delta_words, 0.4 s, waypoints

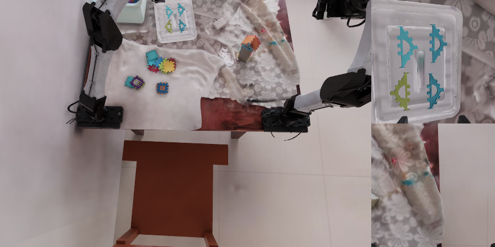R 472 615 541, 2 89 46, 100 -2 -2, 95. L -80 755 746, 25 91 34, 95 -30 12, 43. Camera 917, -1 97 26, 100 1 0

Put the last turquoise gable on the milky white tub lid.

R right 0 L right 3 away 8 tipaway 2 open 1
